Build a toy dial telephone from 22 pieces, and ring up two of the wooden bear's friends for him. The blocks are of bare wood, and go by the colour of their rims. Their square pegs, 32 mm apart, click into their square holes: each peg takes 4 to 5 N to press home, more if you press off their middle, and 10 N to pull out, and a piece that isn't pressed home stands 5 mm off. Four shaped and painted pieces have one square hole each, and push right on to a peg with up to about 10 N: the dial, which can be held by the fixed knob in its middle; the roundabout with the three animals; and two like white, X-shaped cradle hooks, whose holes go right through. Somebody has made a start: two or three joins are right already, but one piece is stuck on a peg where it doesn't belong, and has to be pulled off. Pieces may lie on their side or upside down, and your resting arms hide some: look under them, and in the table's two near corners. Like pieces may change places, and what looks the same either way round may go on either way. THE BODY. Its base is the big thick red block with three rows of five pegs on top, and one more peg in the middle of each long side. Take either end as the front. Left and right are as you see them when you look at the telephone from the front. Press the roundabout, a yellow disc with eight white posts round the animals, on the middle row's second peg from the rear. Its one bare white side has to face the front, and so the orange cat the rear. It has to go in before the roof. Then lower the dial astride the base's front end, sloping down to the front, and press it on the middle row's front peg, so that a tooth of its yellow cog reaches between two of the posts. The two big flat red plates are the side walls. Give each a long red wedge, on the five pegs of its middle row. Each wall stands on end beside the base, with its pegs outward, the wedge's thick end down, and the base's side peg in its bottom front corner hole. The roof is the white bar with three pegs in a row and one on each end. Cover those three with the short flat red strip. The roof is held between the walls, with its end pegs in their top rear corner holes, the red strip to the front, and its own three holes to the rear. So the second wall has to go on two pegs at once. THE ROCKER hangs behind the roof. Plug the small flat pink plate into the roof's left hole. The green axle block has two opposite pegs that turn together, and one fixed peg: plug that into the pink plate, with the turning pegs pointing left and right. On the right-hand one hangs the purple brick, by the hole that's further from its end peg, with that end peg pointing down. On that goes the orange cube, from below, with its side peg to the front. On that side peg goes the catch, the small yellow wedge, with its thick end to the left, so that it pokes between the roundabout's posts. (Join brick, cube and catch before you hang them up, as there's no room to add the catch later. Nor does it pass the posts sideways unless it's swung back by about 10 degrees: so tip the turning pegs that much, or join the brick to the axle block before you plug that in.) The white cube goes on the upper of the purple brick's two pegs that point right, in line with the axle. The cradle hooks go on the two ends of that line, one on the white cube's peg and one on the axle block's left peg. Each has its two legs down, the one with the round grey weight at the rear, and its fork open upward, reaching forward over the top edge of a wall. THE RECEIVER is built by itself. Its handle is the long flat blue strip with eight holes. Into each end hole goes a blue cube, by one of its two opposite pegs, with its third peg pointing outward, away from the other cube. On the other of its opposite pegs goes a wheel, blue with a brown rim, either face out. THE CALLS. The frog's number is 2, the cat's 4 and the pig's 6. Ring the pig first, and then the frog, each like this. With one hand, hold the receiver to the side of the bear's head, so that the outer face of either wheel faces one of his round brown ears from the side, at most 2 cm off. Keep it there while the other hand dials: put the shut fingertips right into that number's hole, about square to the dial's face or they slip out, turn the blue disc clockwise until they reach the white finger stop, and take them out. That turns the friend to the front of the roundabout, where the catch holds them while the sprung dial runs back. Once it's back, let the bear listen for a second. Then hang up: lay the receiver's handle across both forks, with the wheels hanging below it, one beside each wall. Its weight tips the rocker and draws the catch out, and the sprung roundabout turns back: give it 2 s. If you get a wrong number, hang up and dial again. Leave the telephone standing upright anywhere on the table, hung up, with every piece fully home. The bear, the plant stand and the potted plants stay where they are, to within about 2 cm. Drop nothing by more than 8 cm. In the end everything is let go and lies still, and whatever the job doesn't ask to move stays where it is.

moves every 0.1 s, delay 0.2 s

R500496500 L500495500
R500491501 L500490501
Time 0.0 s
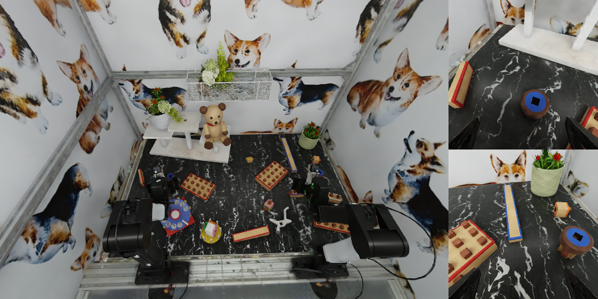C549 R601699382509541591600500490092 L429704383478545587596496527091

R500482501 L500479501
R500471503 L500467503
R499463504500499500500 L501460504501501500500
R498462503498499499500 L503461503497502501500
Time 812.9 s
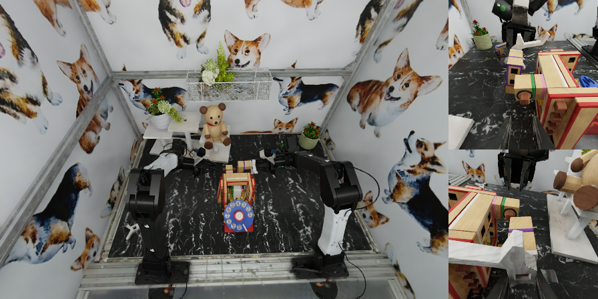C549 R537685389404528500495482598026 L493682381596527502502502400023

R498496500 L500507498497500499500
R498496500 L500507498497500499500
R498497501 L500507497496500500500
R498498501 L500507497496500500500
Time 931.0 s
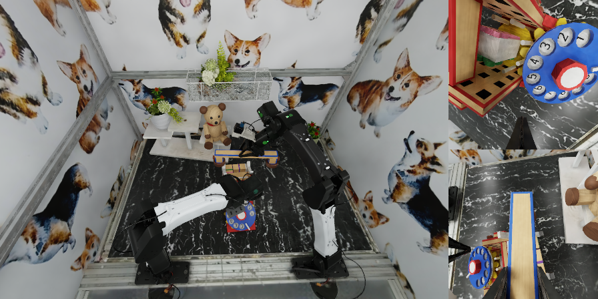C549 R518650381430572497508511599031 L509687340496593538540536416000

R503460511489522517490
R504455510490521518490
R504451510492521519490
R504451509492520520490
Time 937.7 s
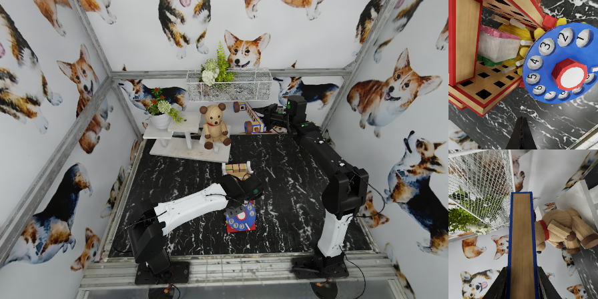C549 R537634422421516560501597476031 L509687340496593538540536416000

R500496497
R500496497
R500496497
R500497497
R500497497
R500497497
R500497497
R500497497
R500497497
R500497497
R500498498
R500498498
hold
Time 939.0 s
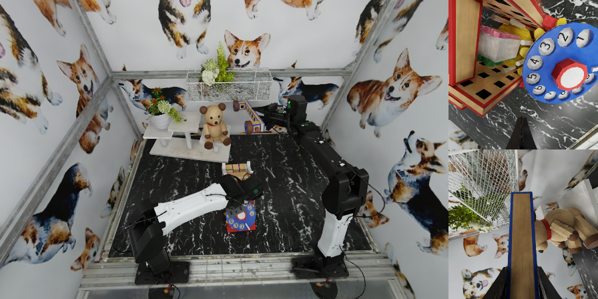C549 R536632422421515560501597477031 L509687340496593538540536416000

hold
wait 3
R492501499
R478501496499502500490
R471500495499503500490
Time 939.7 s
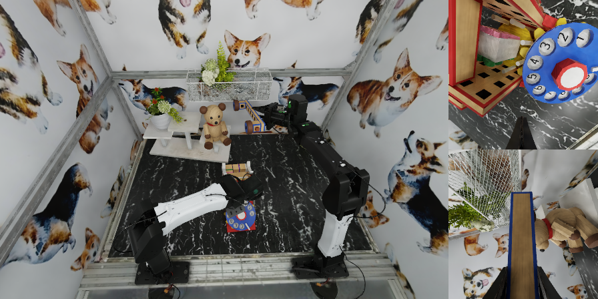C549 R537632422421514560501597477031 L509687340496593538540536416000

R479500498500504500490
R494500503500504500490
R504500506500504500490
R504500505
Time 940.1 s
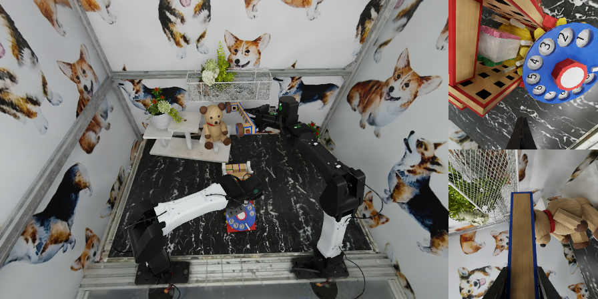C549 R527632418420515558502597477031 L509687340496593538540536416000

R503500505
R504500505
R504500505
R504500505
R504500505
R504500505
R503500504
R502500504
R503500504
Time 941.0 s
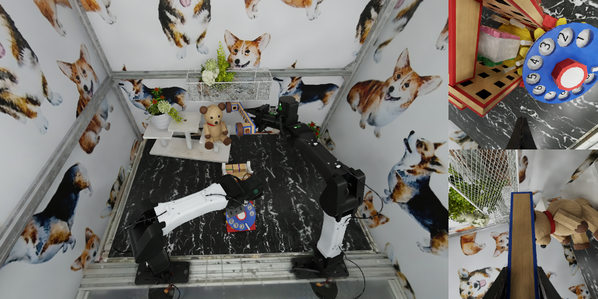C549 R528632419421515560501597477031 L509687340496593538540536416000

R502500504
R503500504
R502500504
R502500504
R502500504
R503500504
R503500504
R502500503
R502499503
R502500503
R502500503
R502500503
R502500503
R502500503 L509502500501503502500
R501500503 L518504499502507504500
R501500503 L531507498504511506500
R501500502 L540507497506514507500
R501500502 L539505498507513506500
R501500502 L535504499508512506500
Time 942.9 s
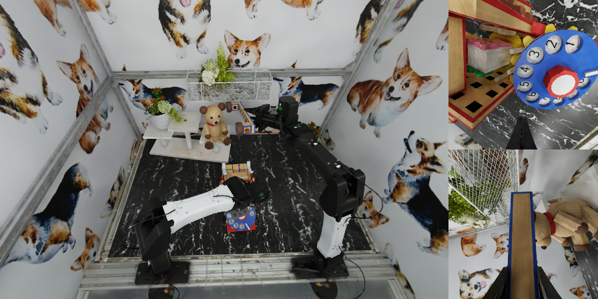C549 R528632419422515560501597477031 L514689339494592538532538413000

R501500502 L529503500508510505500
R501500502 L526502501507509504500
R501500502 L520501502506507503500
R501500502 L515502504505505502500
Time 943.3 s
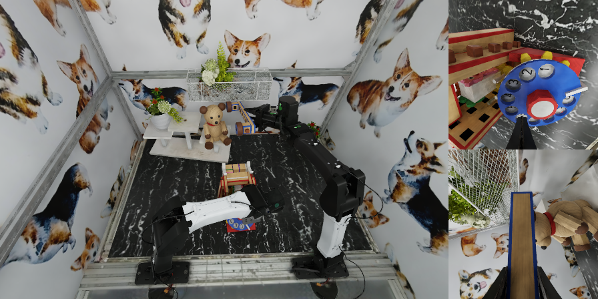C549 R528632419422515560501597477031 L524692336493590542519543412000

L512504506505504502500
L511505506504503501500
L511505506504503501500
R501501502 L510503505503503500500
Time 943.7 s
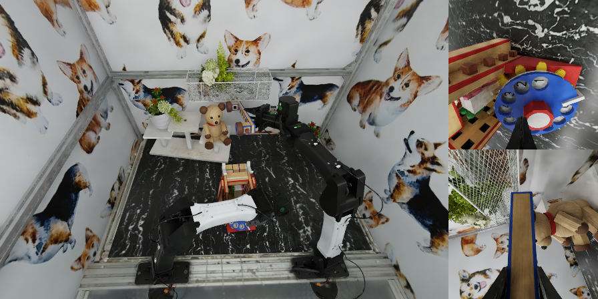C549 R528632419422515560501597477031 L528695336493589546511546412000

R500502501 L508503506503502500500
R500503501 L506504506503501500500
R499504501 L504505507
R499504501 L503505506
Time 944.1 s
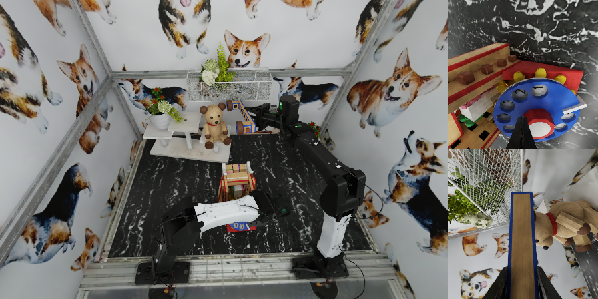C549 R528631419422514561501597478031 L530697337494588547509547412000

R499504501 L501504505
R499504501 L500504503
R499504501 L500504503
R499504501 L499504503
